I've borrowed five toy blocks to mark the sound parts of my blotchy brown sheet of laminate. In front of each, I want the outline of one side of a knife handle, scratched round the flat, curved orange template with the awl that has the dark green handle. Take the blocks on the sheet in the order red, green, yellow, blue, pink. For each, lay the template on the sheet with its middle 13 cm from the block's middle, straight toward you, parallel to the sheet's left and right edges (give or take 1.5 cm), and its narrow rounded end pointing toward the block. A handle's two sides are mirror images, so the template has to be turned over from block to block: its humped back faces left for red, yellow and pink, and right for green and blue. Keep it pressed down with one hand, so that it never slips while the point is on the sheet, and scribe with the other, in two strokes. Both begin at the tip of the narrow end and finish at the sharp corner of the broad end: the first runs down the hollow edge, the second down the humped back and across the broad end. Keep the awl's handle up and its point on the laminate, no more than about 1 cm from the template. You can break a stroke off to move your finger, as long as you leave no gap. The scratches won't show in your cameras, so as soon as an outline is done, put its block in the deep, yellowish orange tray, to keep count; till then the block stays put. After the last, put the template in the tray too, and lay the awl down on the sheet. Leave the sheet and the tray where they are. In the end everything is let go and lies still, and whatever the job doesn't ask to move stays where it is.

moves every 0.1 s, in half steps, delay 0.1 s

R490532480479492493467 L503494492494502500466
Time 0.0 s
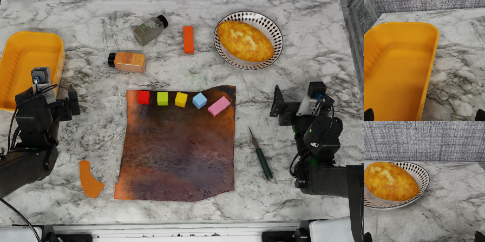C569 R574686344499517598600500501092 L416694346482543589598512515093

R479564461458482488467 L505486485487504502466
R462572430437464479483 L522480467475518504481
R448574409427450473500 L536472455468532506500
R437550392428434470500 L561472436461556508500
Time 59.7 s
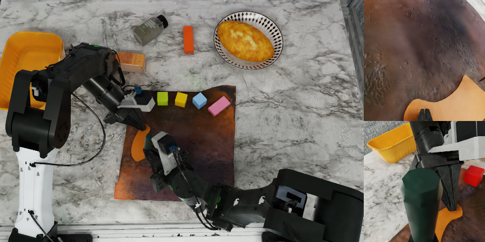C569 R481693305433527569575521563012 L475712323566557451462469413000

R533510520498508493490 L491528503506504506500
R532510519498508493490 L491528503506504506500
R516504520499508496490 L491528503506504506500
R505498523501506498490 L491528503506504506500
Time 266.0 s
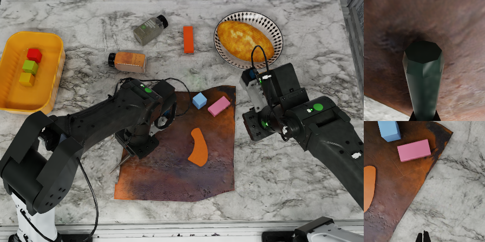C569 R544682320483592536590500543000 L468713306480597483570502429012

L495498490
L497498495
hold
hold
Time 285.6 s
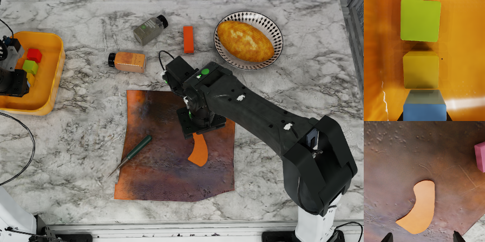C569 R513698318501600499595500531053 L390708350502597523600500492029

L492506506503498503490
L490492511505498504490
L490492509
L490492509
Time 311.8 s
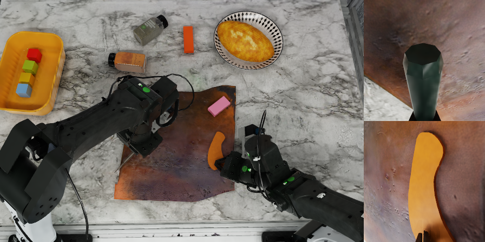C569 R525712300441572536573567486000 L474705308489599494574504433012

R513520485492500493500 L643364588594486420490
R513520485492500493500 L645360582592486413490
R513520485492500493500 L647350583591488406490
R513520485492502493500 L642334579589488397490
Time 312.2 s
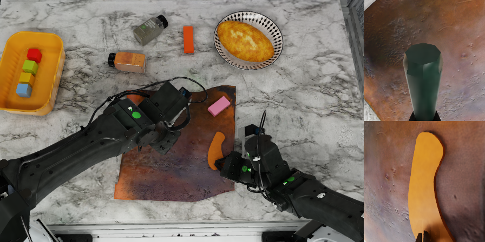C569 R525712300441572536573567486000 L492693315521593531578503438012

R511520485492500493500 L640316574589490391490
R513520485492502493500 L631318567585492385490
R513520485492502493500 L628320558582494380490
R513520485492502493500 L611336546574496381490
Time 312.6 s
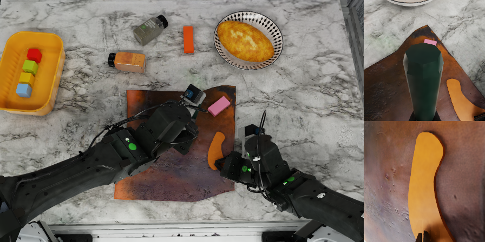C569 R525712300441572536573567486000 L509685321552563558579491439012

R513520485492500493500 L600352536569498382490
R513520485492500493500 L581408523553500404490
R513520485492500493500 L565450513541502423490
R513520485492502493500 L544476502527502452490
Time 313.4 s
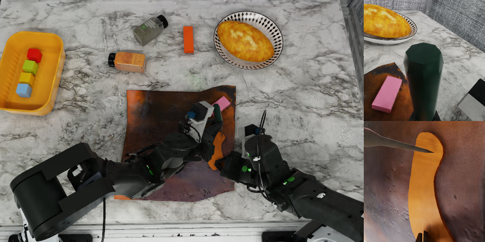C569 R525712300441572536573567486000 L525693322571525566570472435012

R513520485492500493500 L503454497510500491490
R511520485492500493500 L504454499510502491490
R513520485492500493500 L506454500510502491490
R513520485492502493500 L506454500510502491490
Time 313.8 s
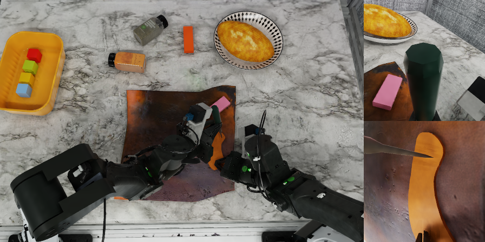C569 R525712300441572536573567486000 L525693321571524566571471435012

R513520485492500493500 L506454502509500492490
R513520485492502493500 L506454502509502492490
R513520485492502493500 L508454503509502492490
R513520485492500493500 L508456501509502492490
R513520485492500493500 L508456503509500492490
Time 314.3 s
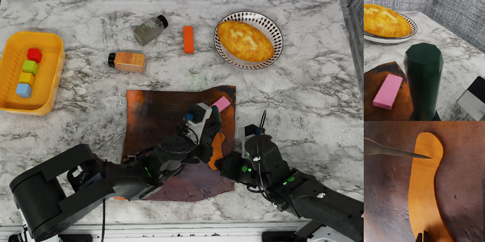C569 R525712300441572536573567486000 L524693321571524566570471435012

R513520485492500493500 L505464504509500492490
R513520485492502493500 L505474504506500494490
R513520485492502493500 L504484506506500496490
R513520485492502493500 L503488505
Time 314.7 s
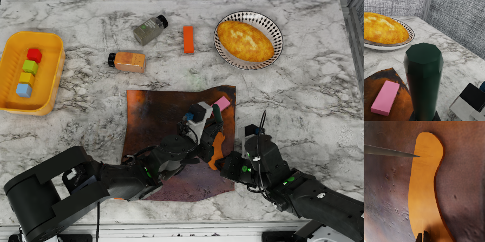C569 R525712300441572536573567486000 L525690321572521566570472434012

R513520485492500493500 L503488503
R513520485492500493500 L503490503
R513520485492502493500 L503494503
R513520485492502493500 L501498503
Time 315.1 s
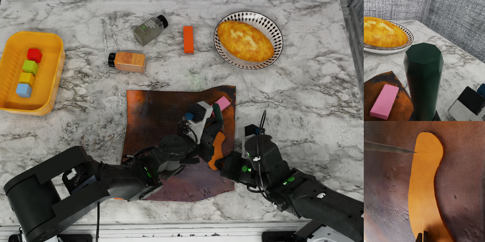C569 R525712300441572536573567486000 L525688321572519567569472433012

R513520485492500493500
R513520485492500493500
R513520485492502493500
R513520485492500493500
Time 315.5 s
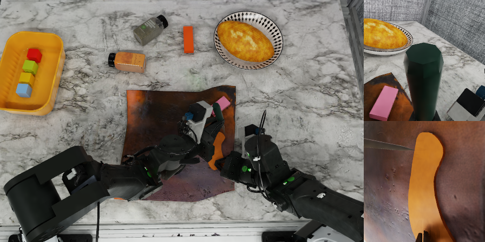C569 R525712300441572536573567486000 L525687321572518567569472433012

R513520485492500493500 L500504500
R513520485492500493500 L500504500
R513520485492502493500 L500504500
R513520485492500493500 L500504500
R513520485492502493500 L496512494495500503490
R513520485492500493500 L490518486494502504490
R513520485492500493500 L487522481494502506490
R513520485492500493500 L485524476494502506490
R513520485492500493500 L483524475494502506490
R513520485492500493500 L484518478494502506490
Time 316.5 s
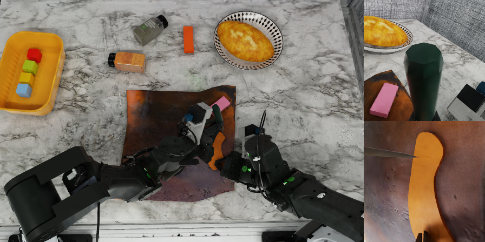C569 R525712300441572536573567486000 L525689321572519566569472433012

R513520485492500493500 L485510482494502504490
R511520485492500493500 L486508485
R511520485492500493500 L488510485
R513520485492502493500 L488514485494502504490
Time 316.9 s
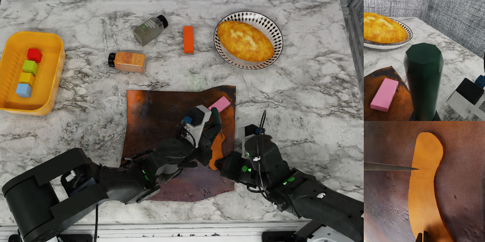C569 R525712300441572536573567486000 L524690319572521566569472433012

R513520485492500493500 L490512486494502504490
R513520485492500493500 L490512486494502504490
R513520485492502493500 L490510486
R513520485492500493500 L489510488
R513520485492502493500 L493510489
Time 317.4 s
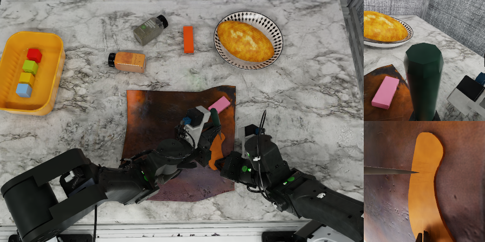C569 R525712300441572536573567486000 L523690318572522566569473433012

R513520485492500493500 L496508492
R513520485492502493500 L499506496
R513520485492500493500 L499504497
R513520485492500493500
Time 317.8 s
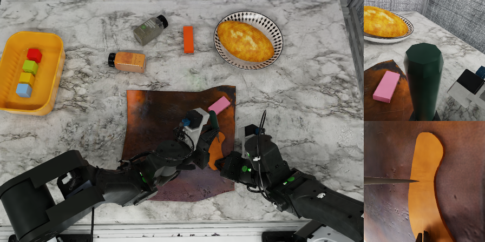C569 R525712300441572536573567486000 L523691317572524565569473433012

R513520485492500493500
R513520485492500493500
R513520485492502493500
R511520485492500493500
R513520485492500493500 L499470523504494493490
R513520485492502493500 L496444543509490486490
R513520485492502493500 L499466571508486490490
R513520485492500493500 L500496595506482494490
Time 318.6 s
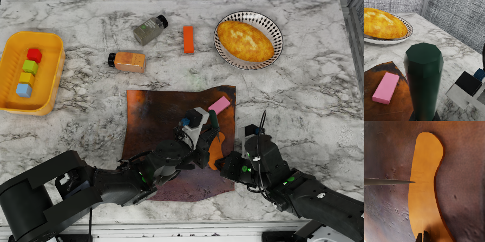C569 R525712300441572536573567486000 L523689318572522566569472433012

R513520485492500493500 L510526584502486501490
R513520485492502493500 L515562556496492507490
R513520485492500493500 L504574518492496512490
R513520485492500493500 L489570501491498514490
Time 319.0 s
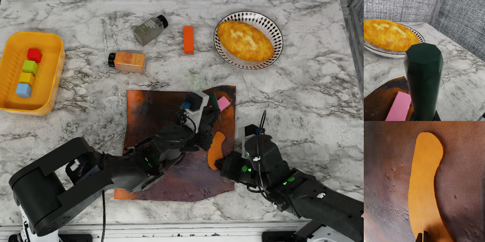C569 R525712300441572536573567486000 L523690329568520570573471438012

R513520485492500493500 L486556497492498512490
R513520485492500493500 L484556497492498510490
R513520485492500493500 L488552498492498510490
R513520485492500493500 L490552499492498510490
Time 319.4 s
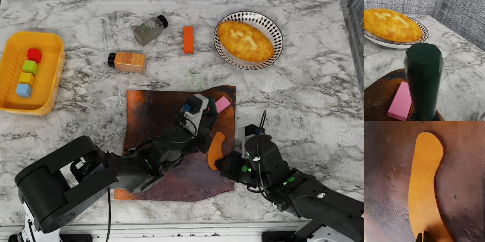C569 R525712300441572536573567486000 L523694328568524570574472438012

R511520485492500493500 L508542494496502507490
R511520485492500493500 L525534489498504506490
R513520485492500493500 L530534487498506506490
R513520485492502493500 L532534486498506506490
R513520485492500493500 L529536482496506507490
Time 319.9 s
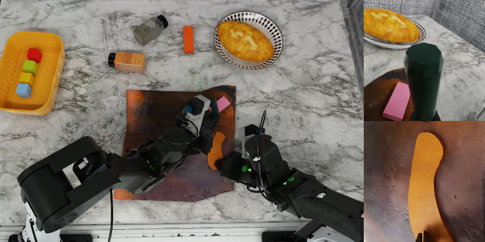C569 R525712300441572536573567486000 L524694327569523569572472437012

R513520485492502493500 L525538483496506507490
R513520485492500493500 L518528479496506505490
R513520485492500493500 L512518477496506505490
R513520485492502493500 L506518475496506505490
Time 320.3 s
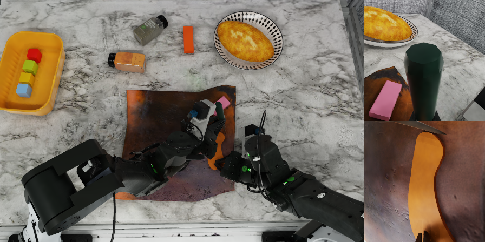C569 R525712300441572536573567486000 L527694324571522567571472435012

R513520485492500493500 L501518477496504507490
R513520485492500493500 L496518475496504507490
R513520485492502493500 L492518472496504507490
R513520485492500493500 L486518472496504507490
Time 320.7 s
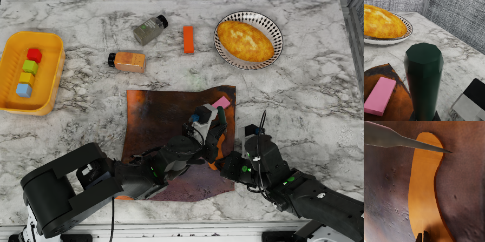C569 R525712300441572536573567486000 L528694321572523566569472434012

R513520485492502493500 L484518472495504509490
R513520485492500493500 L488518473496504507490
R513520485492500493500 L492518472497506508490
R513520485492502493500 L498518470497506508490
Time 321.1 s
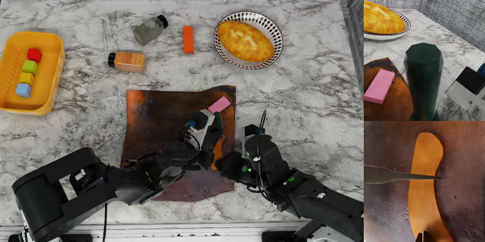C569 R525712300441572536573567486000 L526694318573524564569472433012

R513520485492500493500 L501518466497508508490
R513520485492500493500 L505518466497508508490
R513520485492500493500 L505518466497508508490
R511520485492500493500 L506516470497508508490
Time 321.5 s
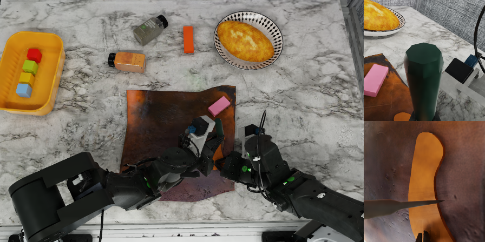C569 R525712300441572536573567486000 L526694313575525562567472431012

R513520485492500493500 L506514475498506506490
R513520485492502493500 L509492492500504500490
R513520485492500493500 L512468508504500495490
R513520485492502493500 L497454508505498491490
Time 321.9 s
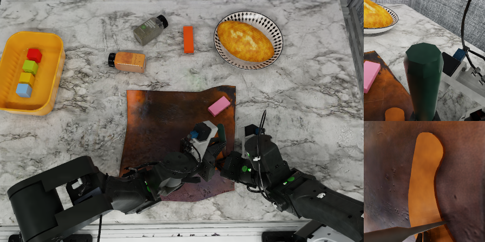C569 R525712300441572536573567486000 L527694310576525560565472429012

R513520485492500493500 L486444504506498489490
R508514490494500494500 L466452514505494491490
R504508493497500497500 L449476525503488497490
R491482508505498504500 L429492542502482501490
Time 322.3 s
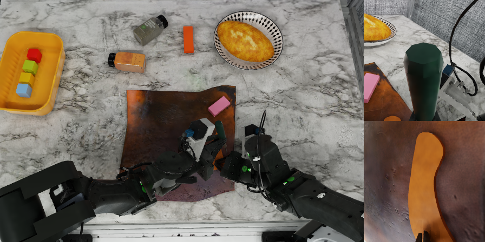C569 R525712300441572536573567486000 L526686309578520560563471428012

R478454520513498511500 L416496548499478502490
R478442501508490509500 L444494530500486500490
R480428485501482509500 L480492510502494501490
R477418486495466515500 L504500493502502501490
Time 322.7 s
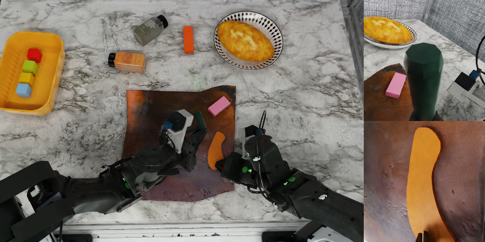C569 R525712299442574534574565485000 L514684315572520567569471434012

R472412495490452522500 L506508487
R477414526490446528500 L504508489
R478416546492442535500 L501506490499502502490
R487440563496450539500 L497506495
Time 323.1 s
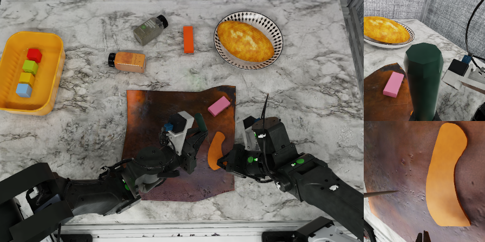C569 R526704300435574517573567489000 L515684313573520566568471433012

R495460570497456539500 L495506496
R501476568502470530500 L493508489499502504490
R502476570505482523500 L492508480
R495466559513492517500 L492506478
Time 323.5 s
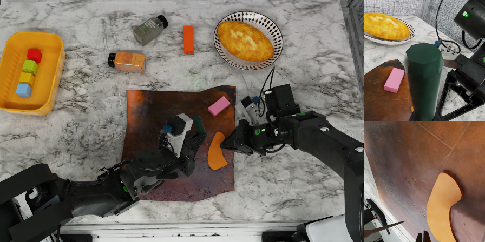C569 R528705310427568501568573490000 L514686312573521565568471433012

R490462554516498514500 L494508481499504502490
R487462538517498512500 L495508490
R487464533517498512500 L497502495
R487464533517498512500 L499500496
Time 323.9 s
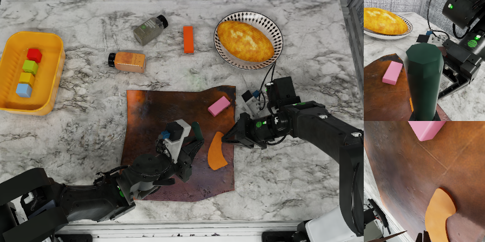C569 R529705314426567499567573490000 L513687309574523563567472432012

R487464533517498512500 L501498496
R487464533517498512500
R487464532517498512500 L500494500503500499490
R489468528515498511500 L500494500
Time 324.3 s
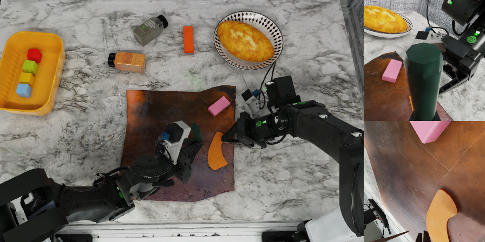C569 R528704315426567499567574491000 L512688308574524563567472432012

R491476520512500508500 L500494500
R496482513508500507500
R497488508505500504500
R499490504
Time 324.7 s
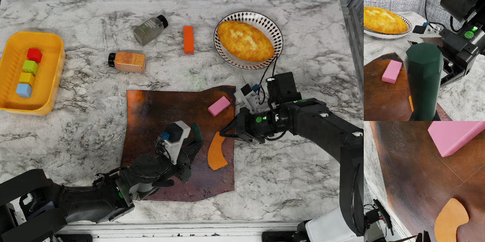C569 R527702317423564502564577494000 L512687308574523563567472432012

R499494502
R500496500
hold
hold
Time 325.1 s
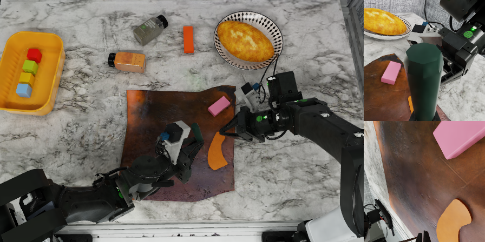C569 R527701318422563502563578495000 L513687308574522563567471431012

hold
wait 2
R499518510508500501500 L525510508
R496532524516500503500 L549518517499502502490
R497554516510500501500 L563518521
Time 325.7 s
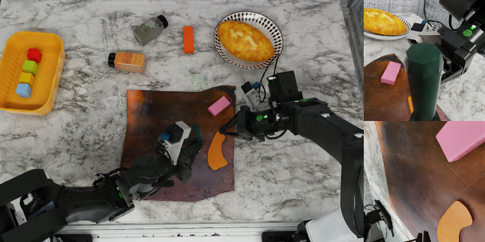C569 R527701319422562504562578498000 L514687308575522563567472431012

R500574500498500499500 L562510523500502500490
R506574483489500496500 L552502522
R508564475485500493500 L548506520501502498490
R513552475485502489500 L544518519
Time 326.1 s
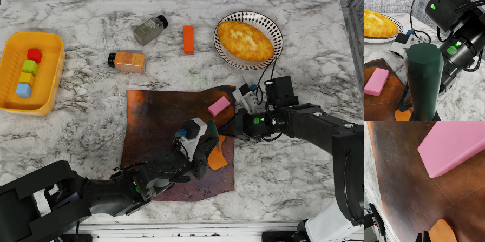C569 R527708320422562506562578499000 L523687310576521561565472429012

R520552473484502484500 L540528518499500504490
R522554472484504484500 L527538513496500507490
R523556470482504484500 L520540511496500507490
R518548472485502489500 L501552503494500513490
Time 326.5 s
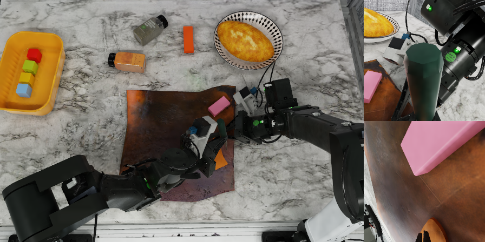C569 R528710319424564505564577497000 L527691312576522561565472429012

R513538479486502491500 L489562496491500514490
R511532480488502492500 L487554496493500515490
R511532480488500492500 L487554494491500514490
R511532480488502492500 L489554494491500514490
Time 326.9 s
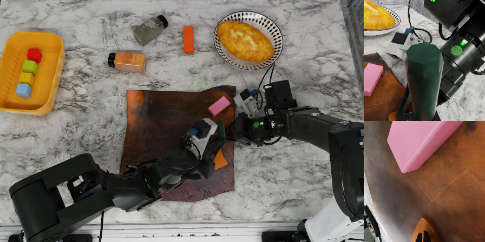C569 R528712319424565504565576496000 L527694312576525560565473429012

R511532480489500494500 L488558492491500514490
R510530482489500494500 L492540485494502511490
R508526482489500494500 L498522480496504507490
R510526484490502492500 L505522472495506509490
